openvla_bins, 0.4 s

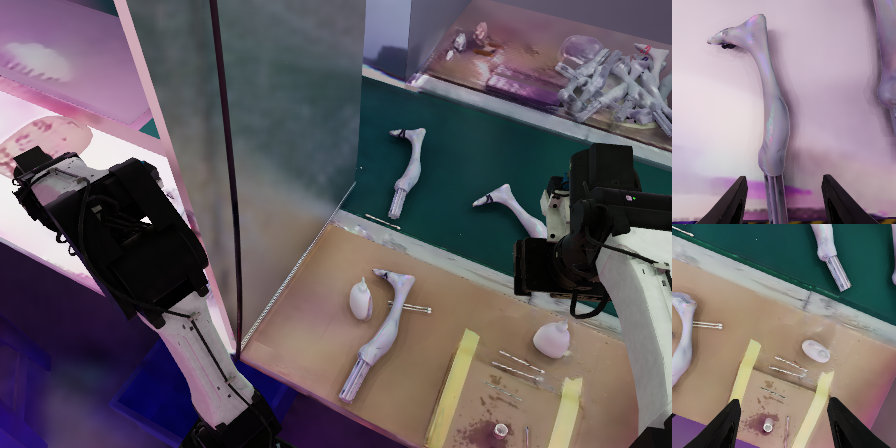R 274 77 734, 3 32 95, 100 8 -6, 65. L -325 27 919, 18 23 96, 85 46 -27, 56. Camera 809, 0 -64 -77

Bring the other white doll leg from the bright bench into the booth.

128 128 128 128 128 128 178 128 128 128 130 127 128 153
